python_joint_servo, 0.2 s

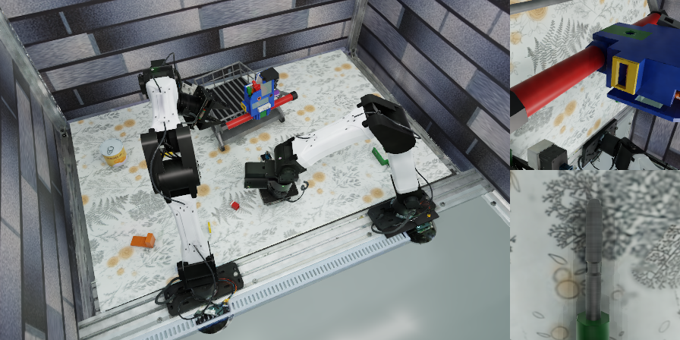R joints 69 114 76 -48 14 73, 171 31 18, 25 -2 -97, -8 -100 0, 15. L joints -9 109 103 -74 54 -19, 364 113 223, -2 -81 -59, 9 -59 81, 50. Camera -344 303 955, 55 -22 -81, -38 -92 0
right.servo_j([1.207, 1.982, 1.329, -0.844, 0.249, 1.269])
right.gripper.move(0.015)
left.servo_j([-0.149, 1.905, 1.798, -1.284, 0.943, -0.326])
left.gripper.move(0.050)

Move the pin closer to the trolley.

right.servo_j([1.209, 1.975, 1.313, -0.836, 0.265, 1.277])
right.gripper.move(0.012)
